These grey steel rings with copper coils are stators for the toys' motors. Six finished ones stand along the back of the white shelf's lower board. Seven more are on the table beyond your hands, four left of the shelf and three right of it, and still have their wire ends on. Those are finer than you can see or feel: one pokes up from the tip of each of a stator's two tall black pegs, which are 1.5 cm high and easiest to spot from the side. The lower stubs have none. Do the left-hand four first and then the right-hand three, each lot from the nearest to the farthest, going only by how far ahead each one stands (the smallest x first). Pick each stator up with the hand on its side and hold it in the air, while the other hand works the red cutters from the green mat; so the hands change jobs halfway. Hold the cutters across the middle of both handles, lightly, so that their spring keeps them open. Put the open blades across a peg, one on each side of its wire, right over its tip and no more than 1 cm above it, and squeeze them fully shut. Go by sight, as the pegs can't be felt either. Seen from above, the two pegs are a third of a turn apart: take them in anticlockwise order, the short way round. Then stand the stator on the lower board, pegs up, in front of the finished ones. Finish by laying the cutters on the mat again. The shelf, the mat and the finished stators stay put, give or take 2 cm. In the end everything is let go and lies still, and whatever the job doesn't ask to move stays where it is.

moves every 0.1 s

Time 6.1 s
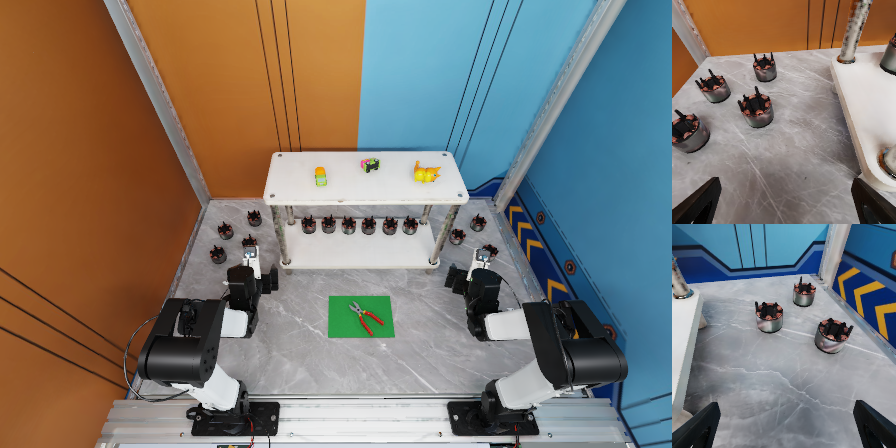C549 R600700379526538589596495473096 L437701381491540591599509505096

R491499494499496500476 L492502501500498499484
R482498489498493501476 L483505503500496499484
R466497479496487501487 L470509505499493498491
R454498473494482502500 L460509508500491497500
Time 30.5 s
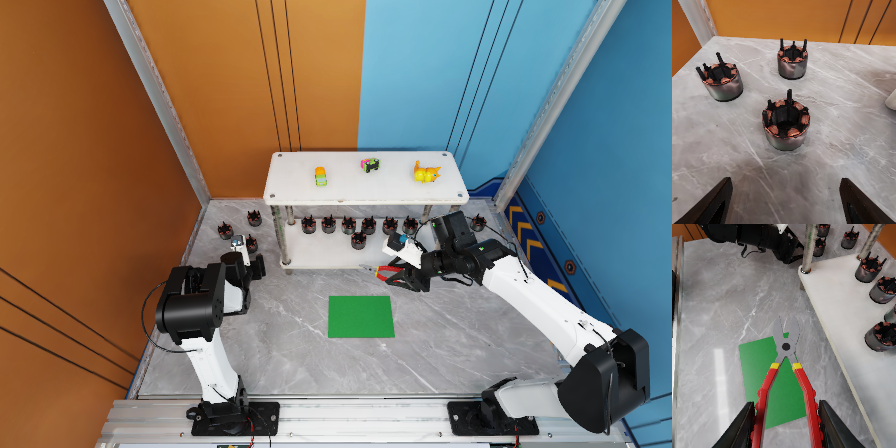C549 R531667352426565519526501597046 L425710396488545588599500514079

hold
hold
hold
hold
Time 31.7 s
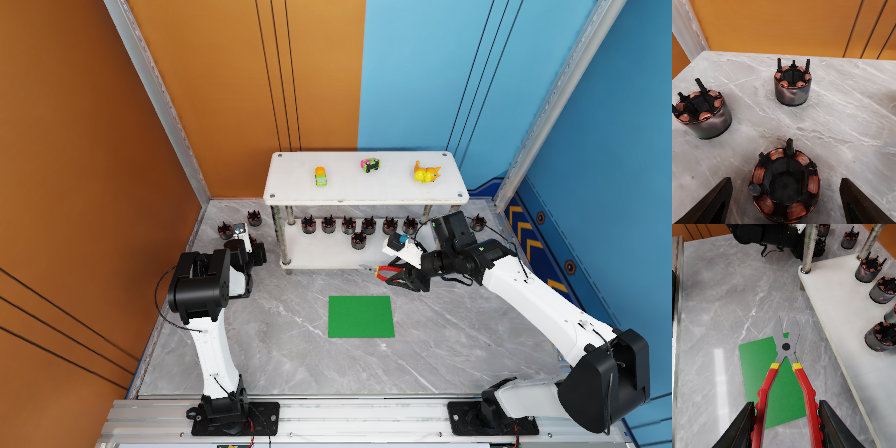C549 R531667352426565519526501597046 L423712412488541590599500513079

L501515509496500499500
L502515501495500499500
L503514496495500499500
L503513496496500499500
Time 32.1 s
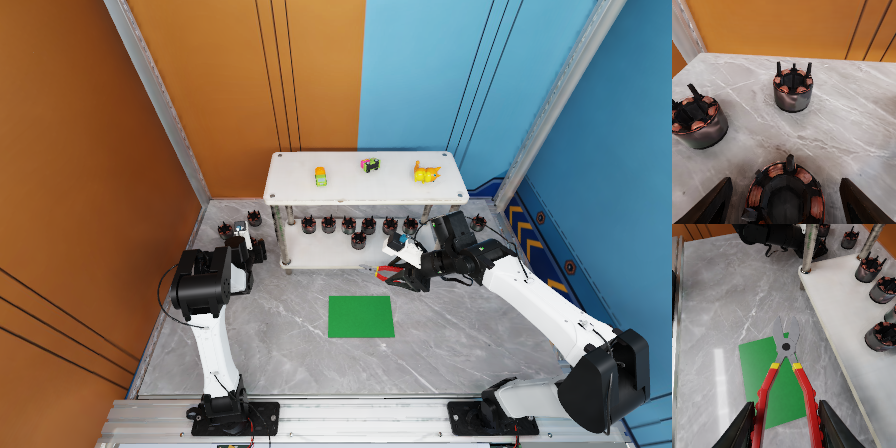C549 R531667352426565519526501597046 L423713414488541590599500513079

L503512496496500499500
L503512496496500499500
L503511496496500499500
L502508497497500499500
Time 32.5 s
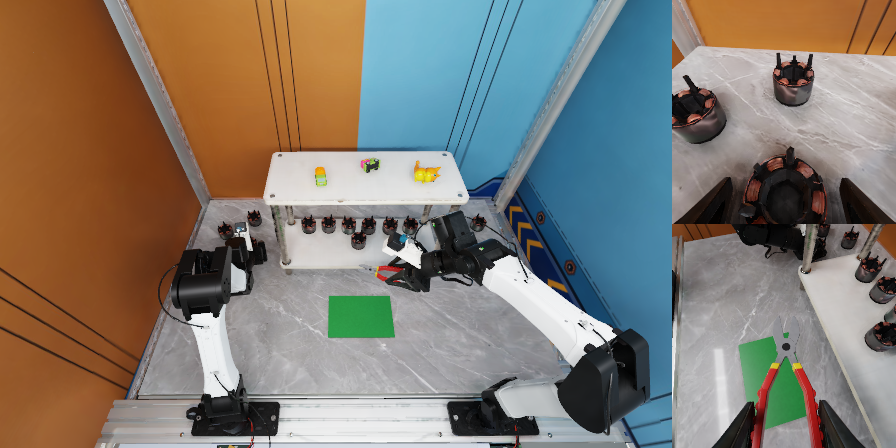C549 R531667352426565519526501597046 L423715413488544589599500513079

L500505498
L500503499
hold
hold
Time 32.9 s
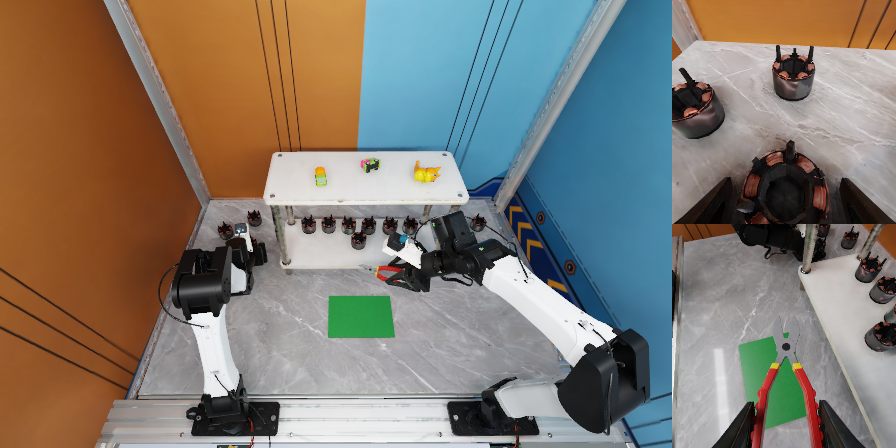C549 R531667352426565519526501597046 L423716413488545589599500513079

hold
hold
L500500500500500500460
L500500500500500500460
L500500500500500500460
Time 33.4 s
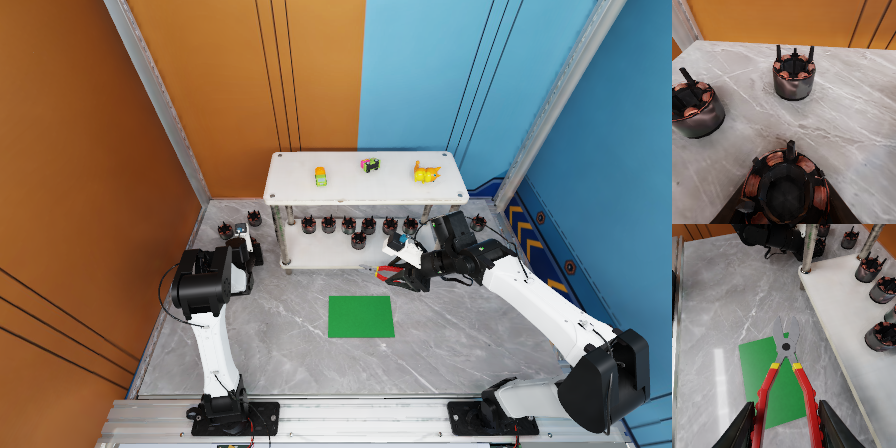C549 R531667352426565519526501597046 L423716413488545589599500513049

L500500500500500500460
L500500500500500500460
L500500500500500500460
L500490499
L500479498
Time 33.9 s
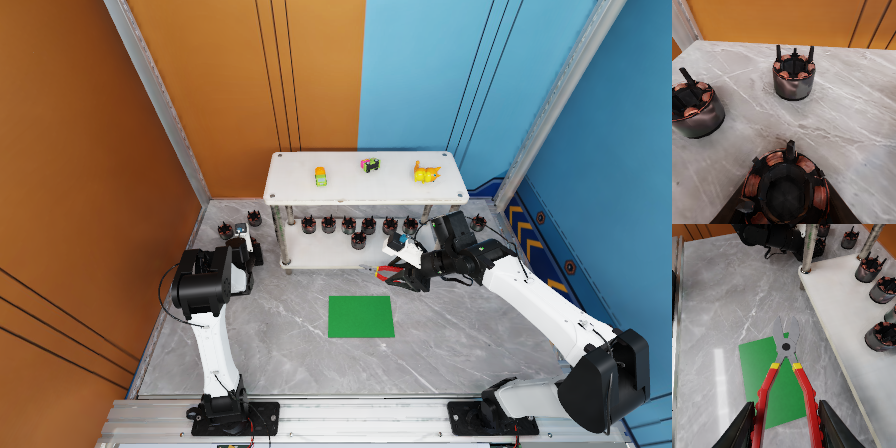C549 R531667352426565519526501597046 L423716413488545588599500513049

L504464489500502500490
L508450481500504500490
L518447462503510500490
L527449449506516501490
